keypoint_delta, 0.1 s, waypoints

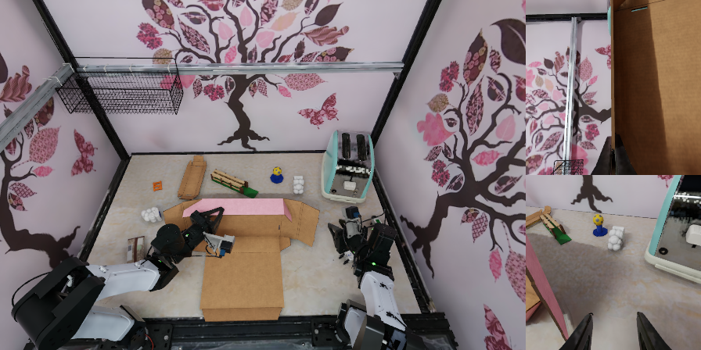R 245 758 437, -36 39 85, 93 4 37, 41. L -130 692 446, 63 2 78, -3 100 0, 3. Camera 879, 0 76 65, 100 0 0

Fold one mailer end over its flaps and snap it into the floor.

R500493501499494505508489507 L499500480500488501499497500
